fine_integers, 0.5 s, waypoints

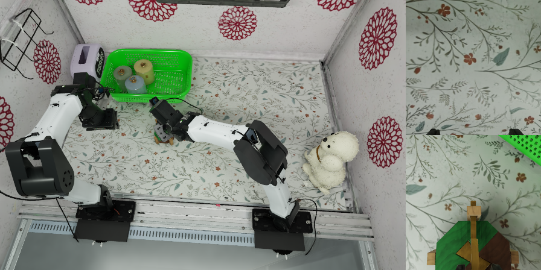R 305 129 99, 47 42 -78, 67 -74 0, 21. L 275 322 123, 16 -11 -98, 4 -99 12, 55. Camera -164 -44 912, 48 3 -88, 6 -100 0
30495,12937,9875,-25680,-9978,-9126,2061,27535,32178,12309,30140,683,2469,5479

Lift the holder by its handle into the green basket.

28777,7676,14673,-26587,-9164,-8001,2134,28393,25576,13023,28268,-4159,6631,5532
